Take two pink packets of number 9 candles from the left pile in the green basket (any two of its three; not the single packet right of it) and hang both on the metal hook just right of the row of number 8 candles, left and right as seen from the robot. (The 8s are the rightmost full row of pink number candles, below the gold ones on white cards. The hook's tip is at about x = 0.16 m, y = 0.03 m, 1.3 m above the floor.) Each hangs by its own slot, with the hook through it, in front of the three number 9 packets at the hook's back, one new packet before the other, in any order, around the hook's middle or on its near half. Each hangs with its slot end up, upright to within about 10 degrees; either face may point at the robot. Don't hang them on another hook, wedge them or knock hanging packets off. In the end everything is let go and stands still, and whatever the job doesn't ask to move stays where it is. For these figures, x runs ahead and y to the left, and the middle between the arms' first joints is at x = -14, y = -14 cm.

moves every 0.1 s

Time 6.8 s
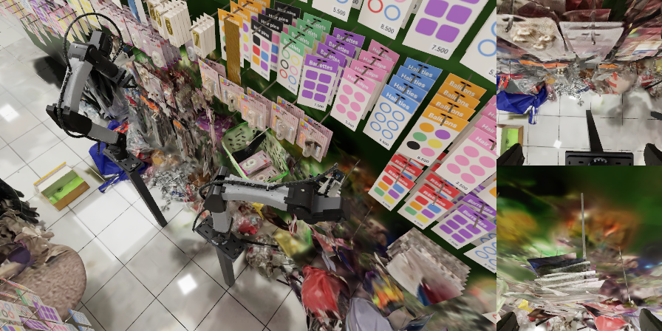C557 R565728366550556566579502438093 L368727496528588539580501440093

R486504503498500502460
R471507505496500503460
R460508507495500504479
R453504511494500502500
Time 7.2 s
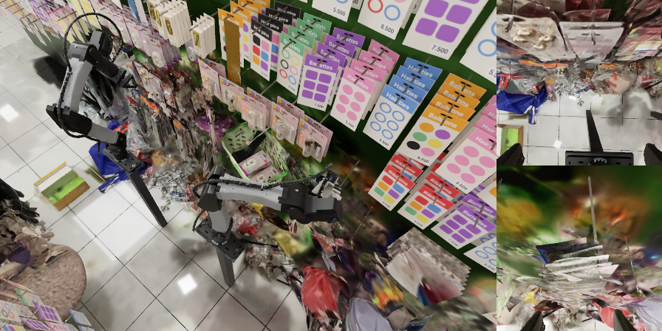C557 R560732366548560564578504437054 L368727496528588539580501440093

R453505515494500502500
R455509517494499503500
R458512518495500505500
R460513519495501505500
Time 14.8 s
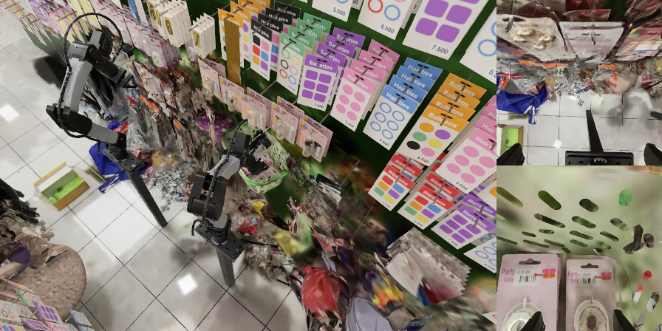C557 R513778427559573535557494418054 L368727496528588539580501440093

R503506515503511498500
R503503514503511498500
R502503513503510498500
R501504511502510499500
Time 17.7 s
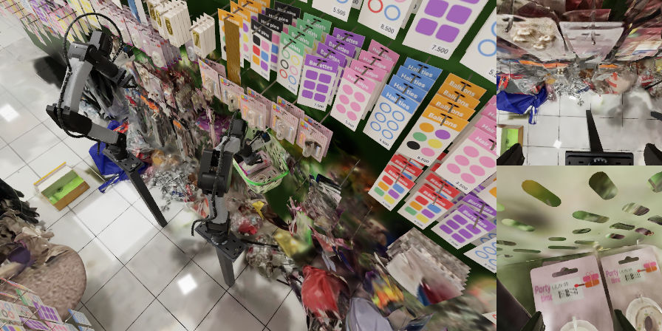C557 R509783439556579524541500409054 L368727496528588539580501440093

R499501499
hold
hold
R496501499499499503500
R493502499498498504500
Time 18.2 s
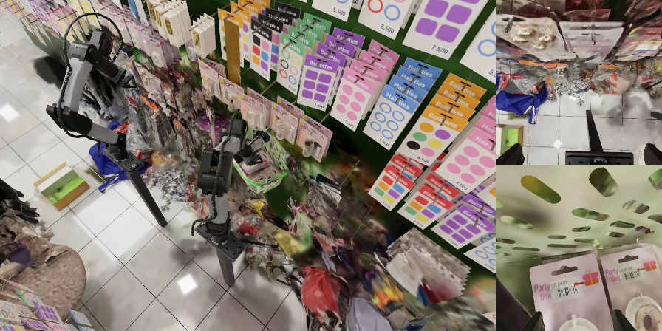C557 R509784439555580524541499409054 L368727496528588539580501440093

R493501499498498505500
R492502498497497505500
R491503498496497506500
R491503498497497505500
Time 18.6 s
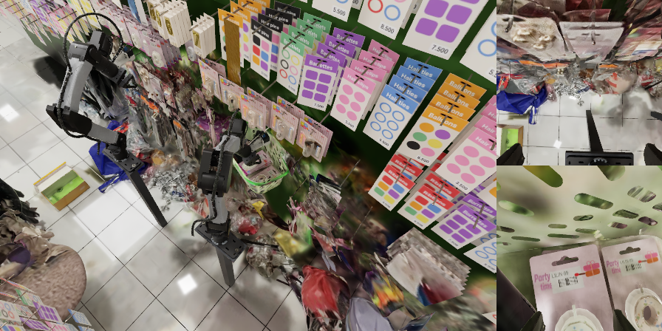C557 R507784438551583522542499409054 L368727496528588539580501440093

R491503498496496505500
R490504497496496506500
R492503497496496505500
R492504496496495505500
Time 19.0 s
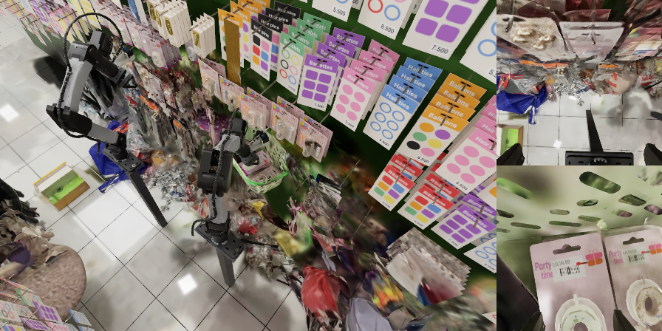C557 R504785437546586521544498410054 L368727496528588539580501440093

R492505495495494506500
R493504496495495505500
R494503495495495505500
R495504495495496504500
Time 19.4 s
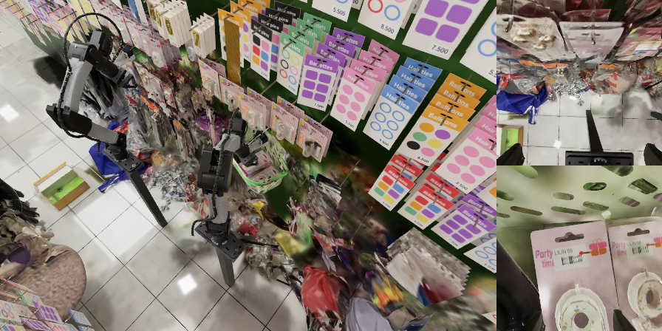C557 R502786437541589520548497412054 L368727496528588539580501440093

R496505495496496504500
R497505495496497503500
R499506496497498502500
R500506496497498501500
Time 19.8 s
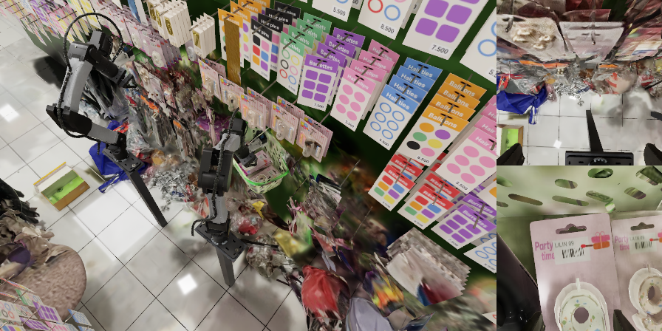C557 R501787436539590519549497413054 L368727496528588539580501440093

R501507497
R501507497
R501506497
R501505497
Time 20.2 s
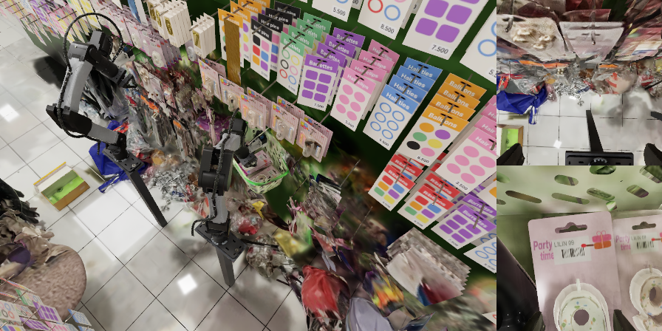C557 R501787436539590518550496413054 L368727496528588539580501440093

R501504497
R501504497
R501504497
R501505496
R501505496
R501505496
R500504496
R500505496
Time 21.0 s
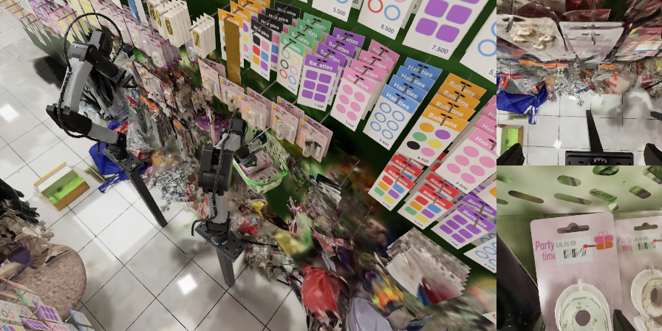C557 R501787436539590519551496414054 L368727496528588539580501440093

R500504496
R500504496
R500504496
R500504496
R500504496
R500503497
R500502498
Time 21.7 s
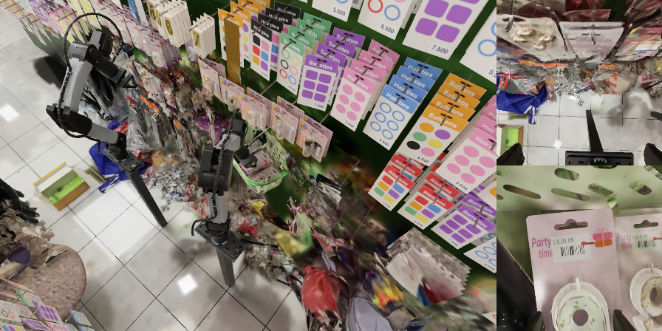C557 R501788436538591518551495414054 L368727496528588539580501440093

hold
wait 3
R500500500500500500494
R500500500500500500494
R500500500500500500488
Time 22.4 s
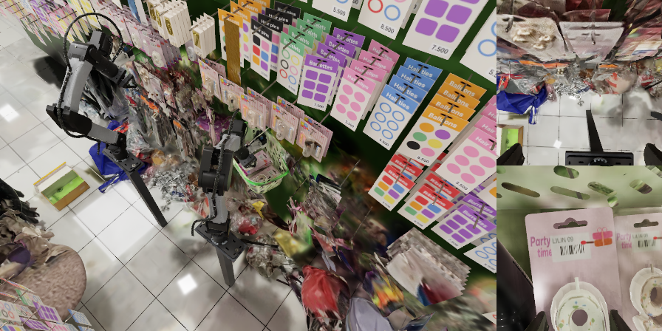C557 R501789435538591518551495414049 L368727496528588539580501440093

R500500500500500500488
R500500500500500500488
R500500500500500500488
R500500500500500500488
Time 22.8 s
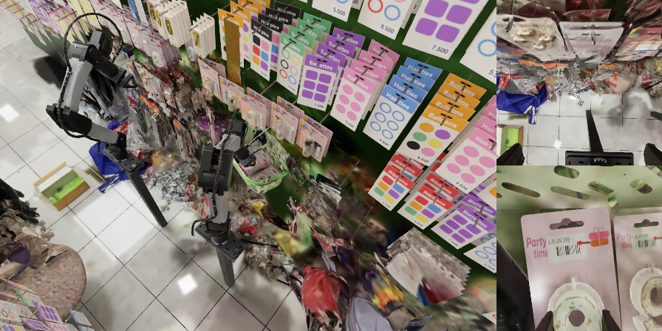C557 R501789435538591518551495414037 L368727496528588539580501440093

R500500500500500500488
R500500500500500500494
R500500500500500500494
R500500500500500500494
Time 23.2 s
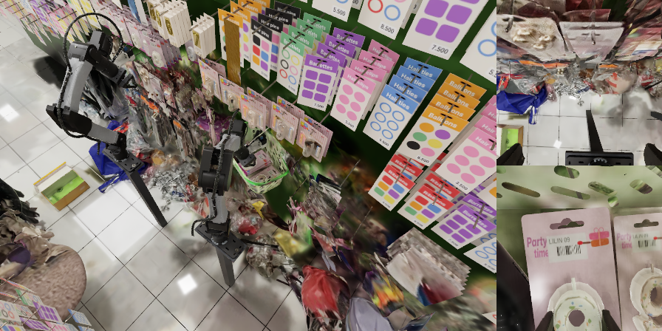C557 R501789435538591518551495414037 L368727496528588539580501440093

R500500500500500500504
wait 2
R503496500498501500500
R505491501497502499500
R508487500496503497500
R510483499496504495500
R513481495499505492500
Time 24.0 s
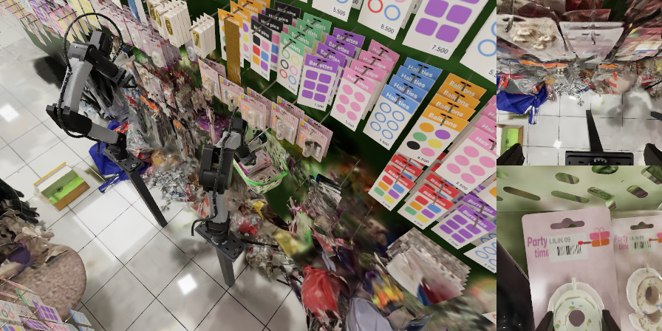C557 R501787436538591515551492414037 L368727496528588539580501440093

R514480491501505489500
R515481488505503489500
R516479485508502488500
R517477488512500489500
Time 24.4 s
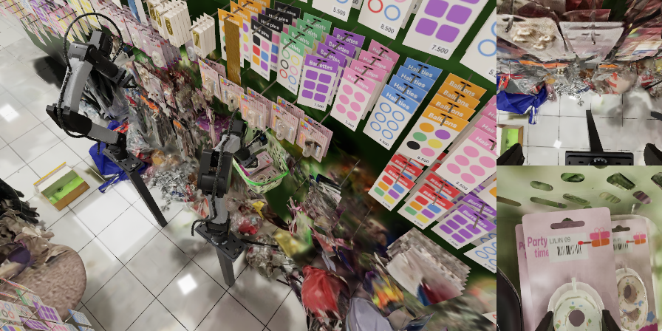C557 R504785431545588515549490414037 L368727496528588539580501440093

R519476492513498489500
R519477494514495491500
R518476495515492491500
R515473496516488492500
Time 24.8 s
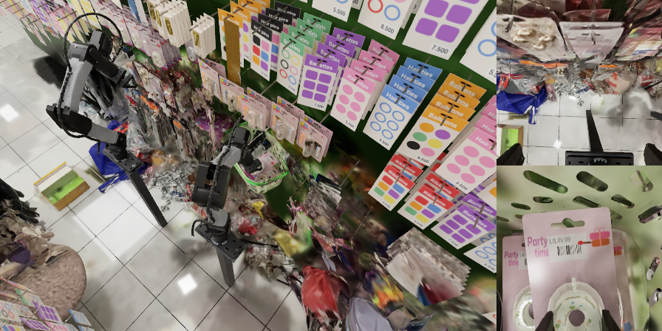C557 R509782426549583526552496415037 L368727496528588539580501440093

R511469499518485493500
R506464501519481493500
R502460503519479494500
R498457505516479494500
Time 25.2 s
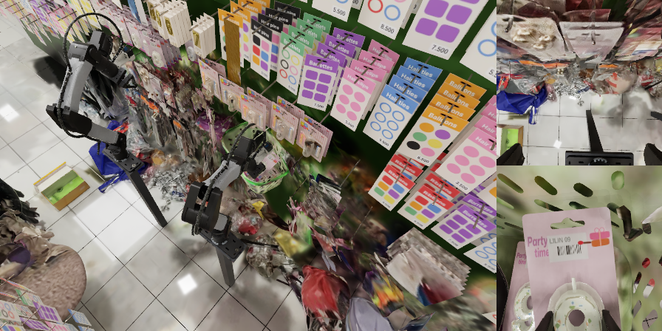C557 R511774422547576545564506423037 L368727496528588539580501440093

R496455506513480494500
R493452503509482494500
R492447499505484495500
R487444491503487494500
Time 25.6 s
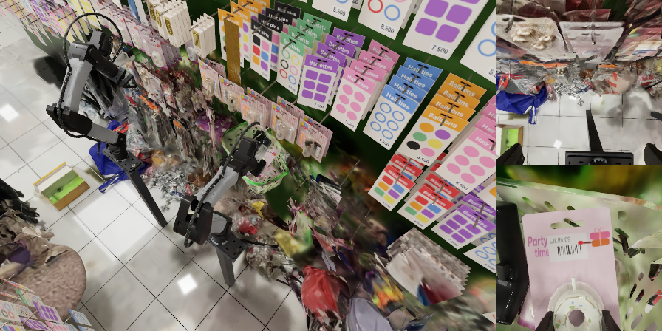C557 R510763421542570557575508434037 L368727496528588539580501440093

R483443485503491494500
R474456477502494494500
R468465475501497495500
R469473478501499495500
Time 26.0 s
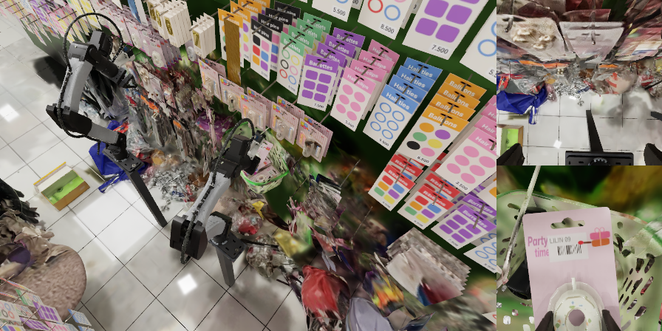C557 R502751415541567562581505441037 L368727496528588539580501440093

R470477480503502494500
R470479481505506494500
R467479481507507493500
R467480482508508493500
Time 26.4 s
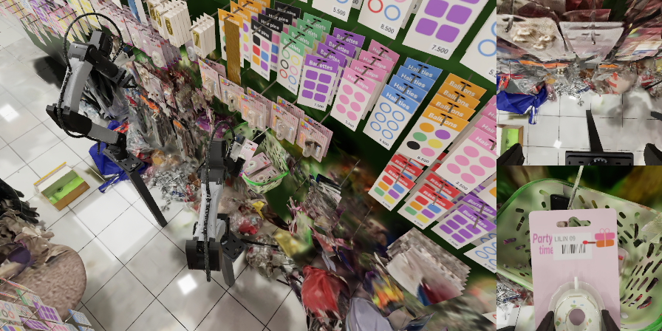C557 R487747411540564566585500448036 L368727496528588539580501440093

R472480482510512493500
R483480484510514494500
R485479488513514494500
R484477490515513493500
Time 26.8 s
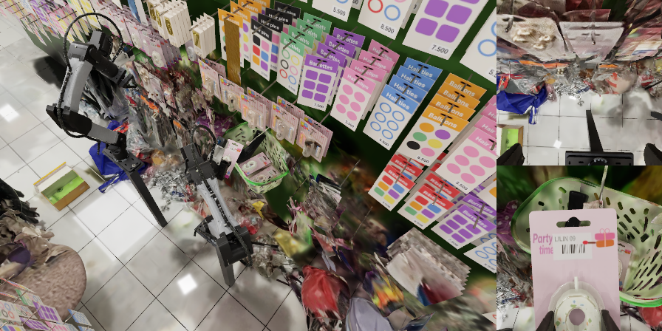C557 R474746408544559568586496448036 L368727496528588539580501440093

R490478493514511494500
R491470504518506494500
R493462513522501493500
R483453523525493492500
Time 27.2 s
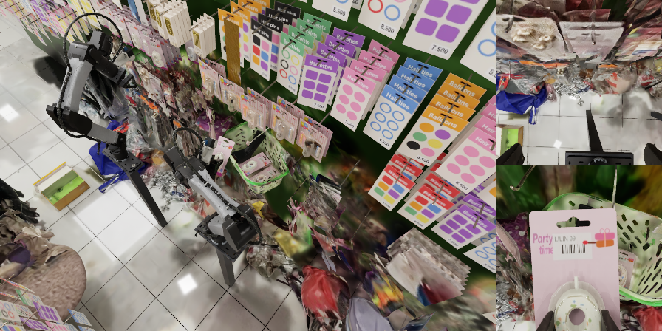C557 R467742410547548574586494449036 L368727496528588539580501440093

R476449531526489492500
R476448536526488491500
R474448538525488491500
R470443542526489491500
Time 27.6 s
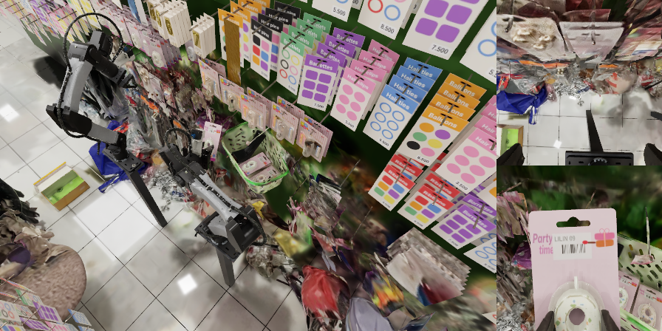C557 R458733420537528588593496463036 L368727496528588539580501440093

R467437545527491493500
R465434547528494494500
R461434548528497494500
R465439541526501496500
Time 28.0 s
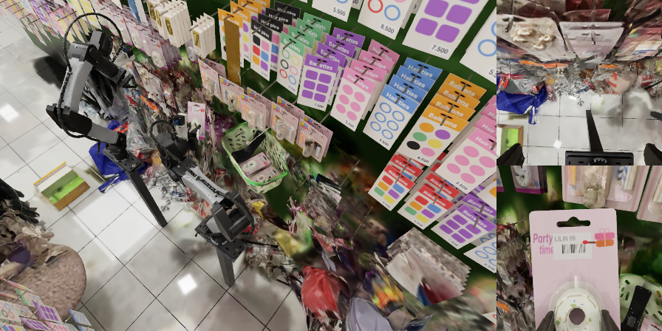C557 R445723436532508594594490468036 L368727496528588539580501440093

R471440533525504499500
R478434525525506502500
R491441512522506506500
R492448512519508505500
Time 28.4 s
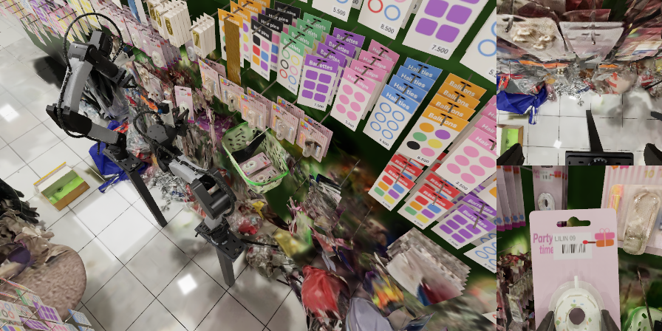C557 R436714447536492593592490463036 L368727496528588539580501440093

R491455513517510504500
R486459517516511502500
R490468511513509502500
R497470506511507503500
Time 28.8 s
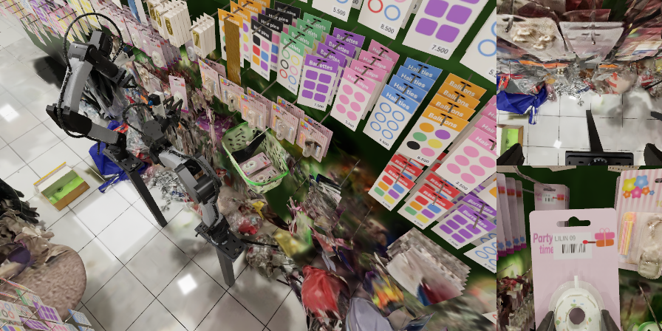C557 R431709454544482588588491454036 L368727496528588539580501440093

R501469504511506504500
R501471506510505504500
R500479507508505503500
R500483506506504502500
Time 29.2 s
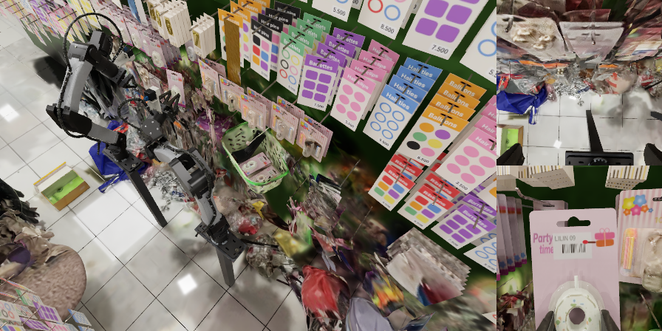C557 R429705457548478585586495450036 L368727496528588539580501440093

R502484505505504502500
R503483505505504502500
R503484506505504502500
R502486507505503502500
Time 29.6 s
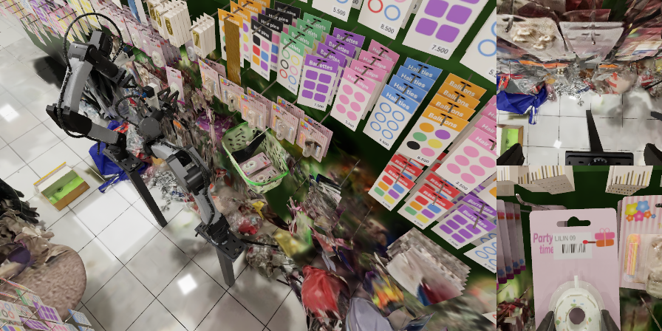C557 R428703459551476583584496447036 L368727496528588539580501440093

R502488504504502501500
R503488501504501501500
R503488499504501502500
R503488499504500502500
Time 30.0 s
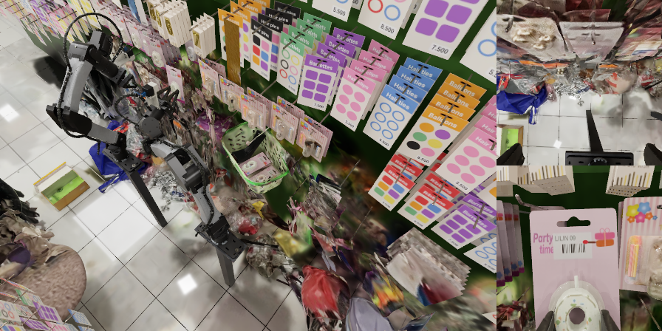C557 R428703460552475582584495445036 L368727496528588539580501440093

R502489500503500502500
R502490500503500502500
R502490500503500502500
R502489500503500502500
R502490500503500502500
R502490500503500502500
R502490500503500502500
R502490500503500502500
R502490500503500502500
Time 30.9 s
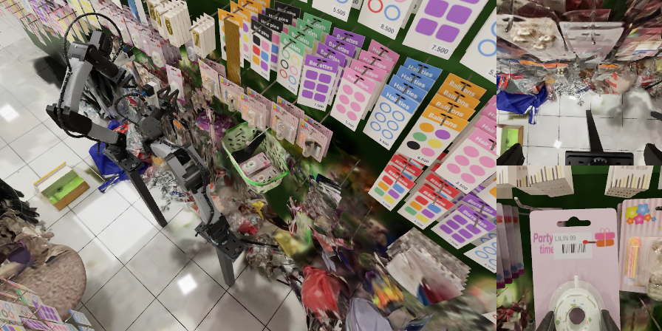C557 R428702460552475581584496445036 L368727496528588539580501440093

R502491500
R501495500
R500497500
R500498500
R500498500
R500498500
R500498500
R500498500
R500498500
R499498500
R499498500
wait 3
R492497511502499499500
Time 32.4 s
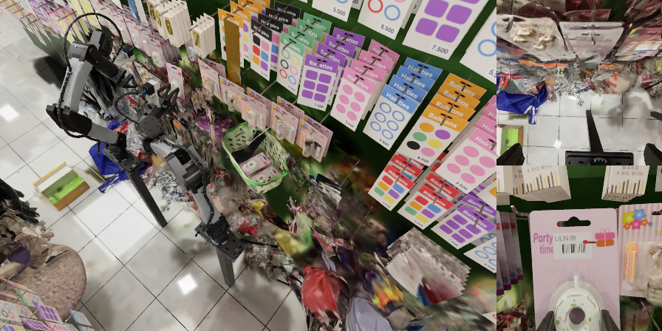C557 R429700460553474581583499445036 L368727496528588539580501440093

R484494523504499498500
R479493533505499497500
R479496534504499495500
R485498524502499495500
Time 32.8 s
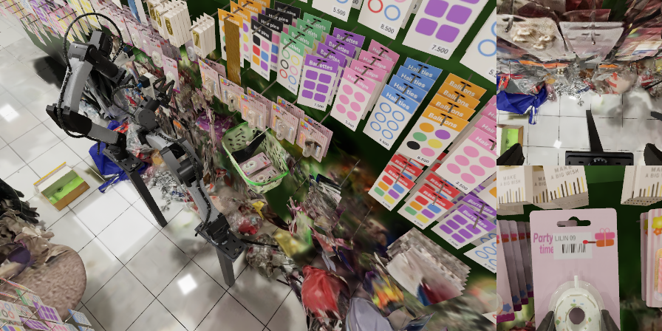C557 R423698470553470579583503445036 L368727496528588539580501440093

R488496520502499495500
R490495517501499495500
R490497518501499495500
R491501518500499494500
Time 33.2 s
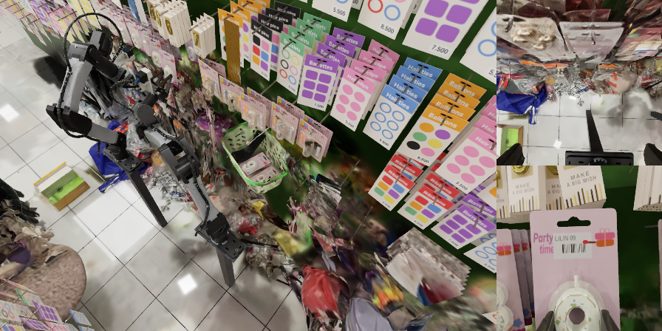C557 R421696474553467578583504445036 L368727496528588539580501440093

R491503516499499495500
R492503514499499495500
R493502512499499496500
R494501511499499496500
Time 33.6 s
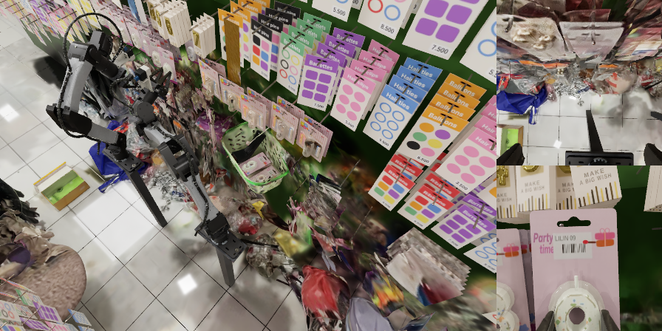C557 R420696478553465578583503445036 L368727496528588539580501440093

R496502512499499496500
R496503512499499496500
R496504510498499497500
R495505507498499497500
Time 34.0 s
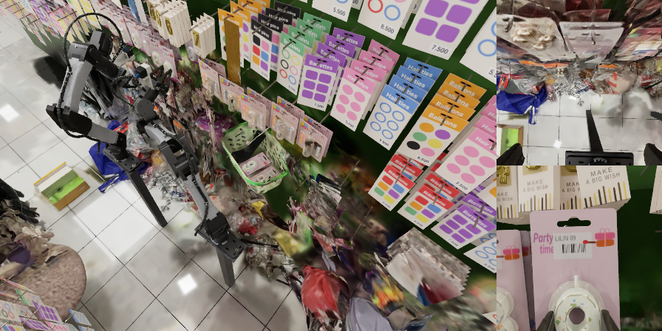C557 R420695480552464577583502445036 L368727496528588539580501440093

R494504504
R495504504
R495504504
R495504503
R495504503
R495504503
R495504503
R495504503
R495504503
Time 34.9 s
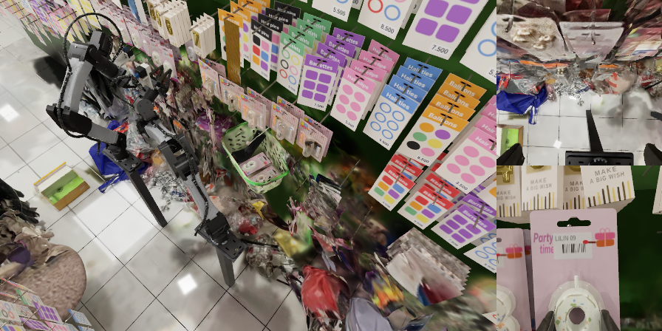C557 R420696480552464578583501445036 L368727496528588539580501440093

R496504503
R497502502
hold
hold
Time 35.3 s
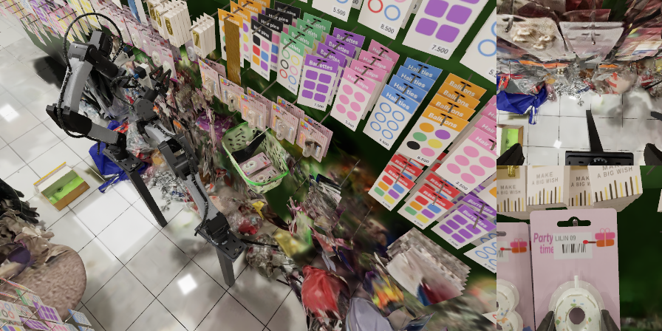C557 R419696481551464578584499445036 L368727496528588539580501440093

hold
R501500501
R502501502
R503502503501501501500
R505503505501502500500
R506503505500503500500
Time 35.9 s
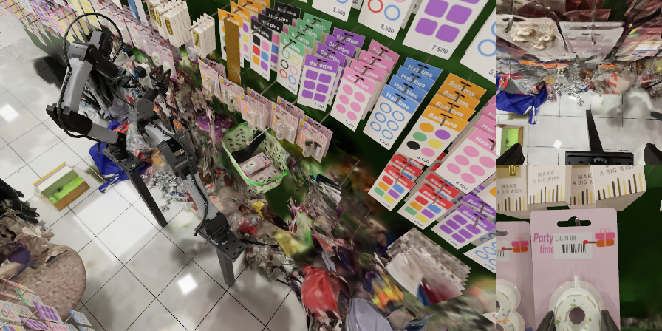C557 R419697482551464578584499445036 L368727496528588539580501440093

R507501504500503500500
R506499502500503501500
R506498501500503501500
R505500500
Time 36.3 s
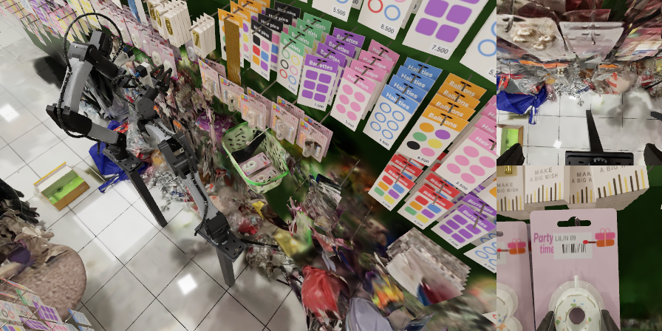C557 R420697483552464577583501444036 L368727496528588539580501440093

R505502500
R505502500
R505502500
R505502499
R505502499
R505502499
R505502499
R505502499
